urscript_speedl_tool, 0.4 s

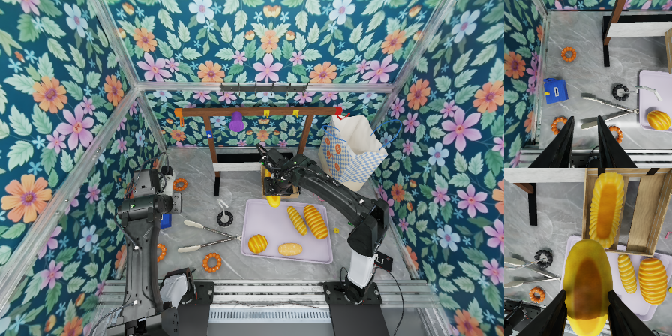R 91 701 444, -16 95 28, 98 13 12, 49. L -266 644 367, 0 83 56, 100 0 0, 31. Camera 901, 1 78 63, 100 -1 0

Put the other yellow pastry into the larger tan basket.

speedl(in_tool([0.060, 0.089, -0.034, 0.03, 0.06, 0.14]), a=5) # right
rq_move(128) # right
speedl(in_tool([0.000, 0.000, 0.000, 0.00, 0.00, 0.00]), a=5) # left
rq_move(171) # left
